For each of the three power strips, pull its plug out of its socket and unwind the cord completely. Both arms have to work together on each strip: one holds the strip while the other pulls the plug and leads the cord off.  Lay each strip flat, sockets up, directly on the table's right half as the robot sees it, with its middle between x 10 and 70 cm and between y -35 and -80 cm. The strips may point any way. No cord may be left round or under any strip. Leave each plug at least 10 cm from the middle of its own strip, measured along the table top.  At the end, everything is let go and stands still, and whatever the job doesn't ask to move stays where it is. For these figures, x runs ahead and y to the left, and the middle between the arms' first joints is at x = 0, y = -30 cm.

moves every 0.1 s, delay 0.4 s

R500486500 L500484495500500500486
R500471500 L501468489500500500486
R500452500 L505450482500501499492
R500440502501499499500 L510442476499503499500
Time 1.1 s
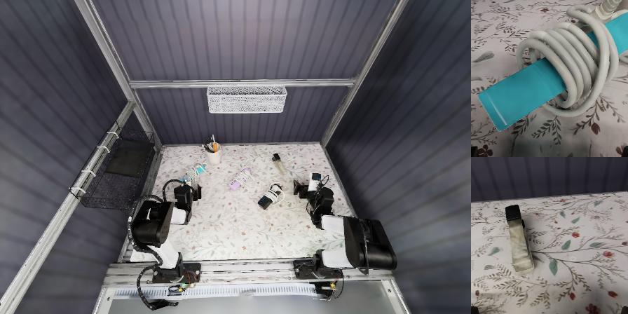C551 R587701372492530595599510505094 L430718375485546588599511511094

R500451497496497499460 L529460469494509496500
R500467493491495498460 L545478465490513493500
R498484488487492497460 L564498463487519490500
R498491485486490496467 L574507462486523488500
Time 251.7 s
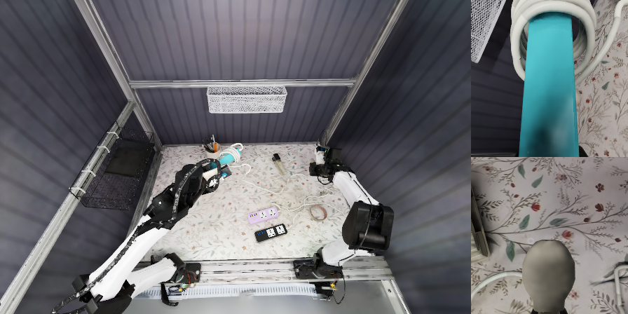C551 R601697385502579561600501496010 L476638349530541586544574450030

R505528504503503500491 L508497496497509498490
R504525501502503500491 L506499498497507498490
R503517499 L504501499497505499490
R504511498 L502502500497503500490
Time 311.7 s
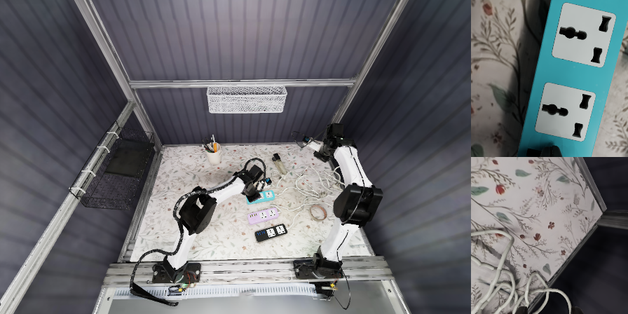C551 R608680402515583554555448565029 L525722359533593515539501408000

L497505498
L497505498
L497505498
L497505498
L497505498
L497505498
L498505498
L498505498
L497505498
L497505498
L498505498
L498505498
L498505498
L498505498
L498505498
L498505498
L497498498
L497491498
L496478498
L496466499
L493445499502500499540
L492424503506500495540
L501425512510500491540
L510433521514500487521
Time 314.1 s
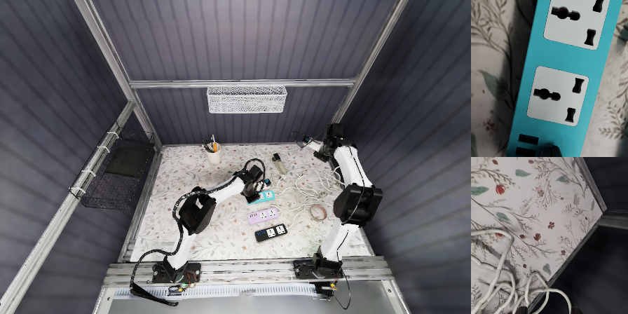C551 R608680402515583554555448565029 L522722356528595510539498408000

L508430520514500487513
L499425515513500488500
L502430518513500488500
L502424518515500486500
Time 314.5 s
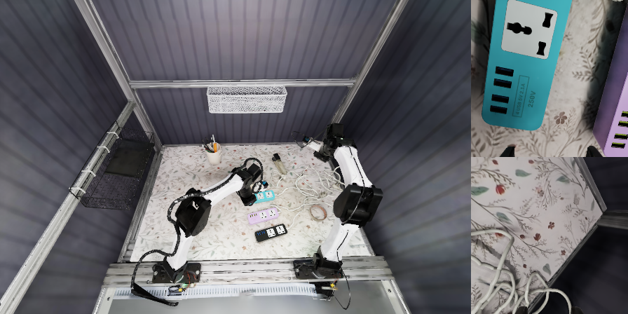C551 R608680402515583554555448565029 L516714349520598501539493408052

L502425517515500486500
L505439517514501488500
L508450519513500488500
L512461521513500488500
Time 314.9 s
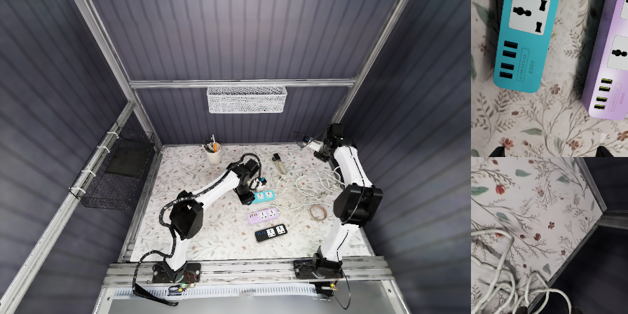C551 R608680402515583554555448565029 L512703347520598501539493408060

L514466522514500487500
L515465525514500487500
L516465525515500486500
L516467524514500487500
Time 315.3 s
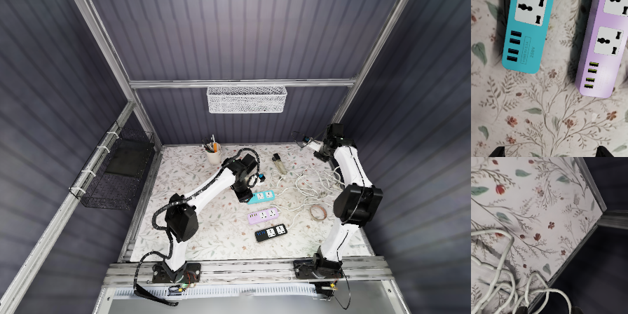C551 R608680402515583554555448565029 L509695345520598501539493408060

L514474519512500489500
L512485514508500493500
L509496510505500496500
L505502506
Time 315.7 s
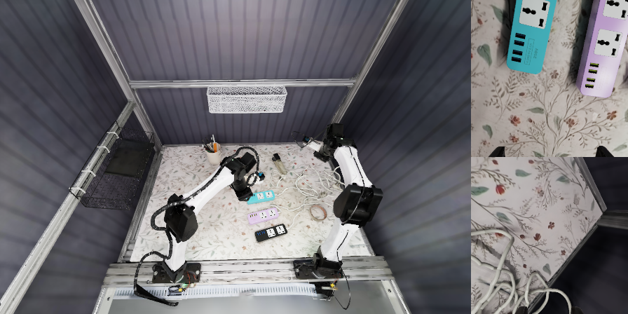C551 R608680402515583554555448565029 L509691347523597504539494408060

L503504503
L501505501
L500506500
L499506499
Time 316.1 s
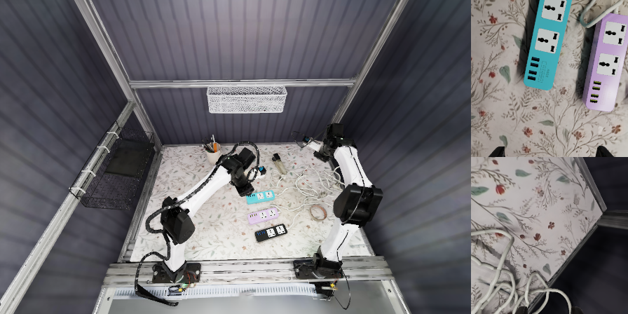C551 R608680402515583554555448565029 L512685350531594512539499408060

L499506499
L499506499
L499505499
L499506499
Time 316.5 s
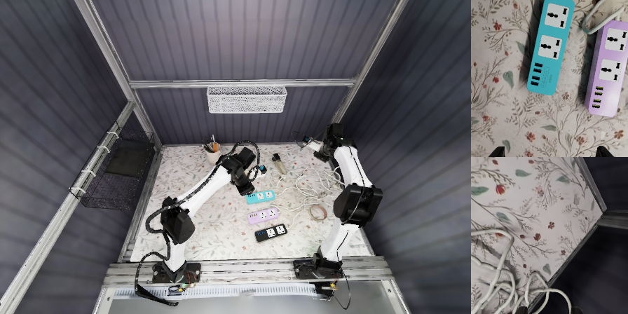C551 R608680402515583554555448565029 L513684351532594514539500408060

L499505499
L499505499
L499505499
L499505499
L498504499
L499502499
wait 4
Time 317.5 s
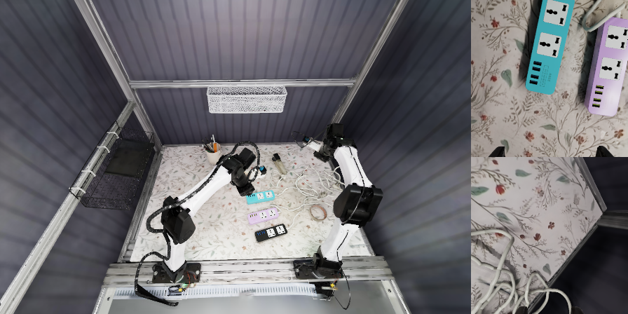C551 R608680402515583554555448565029 L513686351531594512539500408060

hold
hold
hold
hold
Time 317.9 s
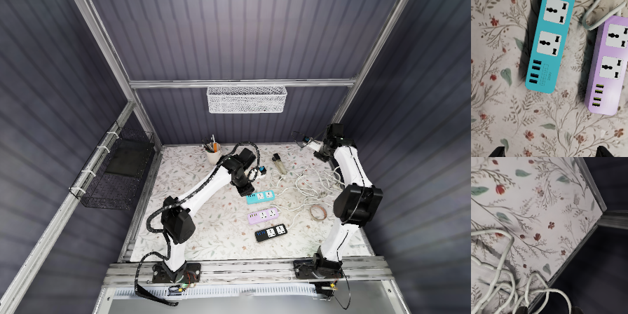C551 R608680402515583554555448565029 L512686351531594512539500408060

done
